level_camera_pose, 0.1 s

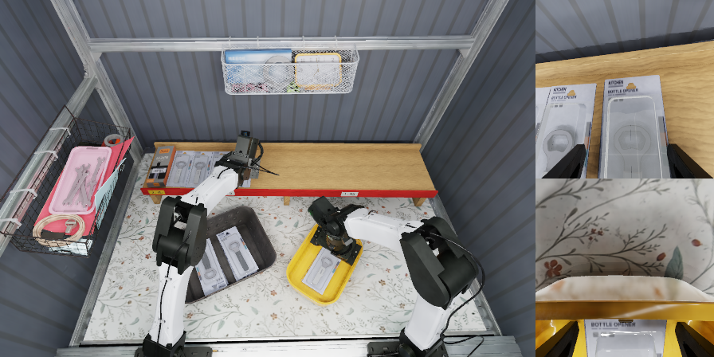R 204 880 409, 13 98 16, 83 -2 -56, 86. L -101 779 681, -11 68 72, 98 18 -2, 75. Camera 902, -1 78 62, 100 1 0
R551720352513598516583498444086 L475695420489568572598518498075

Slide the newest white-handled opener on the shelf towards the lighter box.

R551720353512598517583500445087 L472695419487569571598521498076
